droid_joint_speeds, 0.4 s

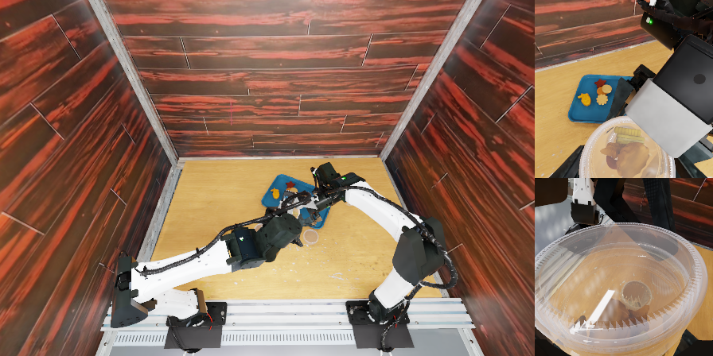R joints 26 97 82 -57 -65 -81, 249 -17 232, -28 87 -41, 92 37 15, 65. L joints -70 75 69 -28 -38 -24, 229 -7 291, 81 -39 -45, -43 -90 2, 66. Camera -112 56 881, 64 1 -77, -1 -100 -1

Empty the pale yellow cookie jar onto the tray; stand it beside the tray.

[0.01, 0.00, 0.00, 0.02, 0.00, 0.02, 0.46, 0.22, -0.27, -0.18, 0.05, 0.46, 0.38, 0.72]
